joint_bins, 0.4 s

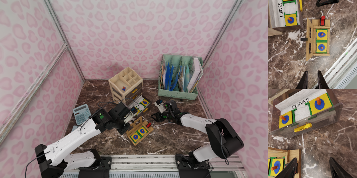R joints 25 87 38 0 -21 5, 304 -102 68, 40 58 -71, 53 -78 -33, 65. L joints -50 66 67 -67 0 0, 164 107 212, 26 -32 -91, -77 -64 1, 20. Camera -117 55 887, 64 1 -77, 0 -100 -1

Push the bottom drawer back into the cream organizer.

146 135 117 167 144 100 175 127 128 128 129 126 127 52
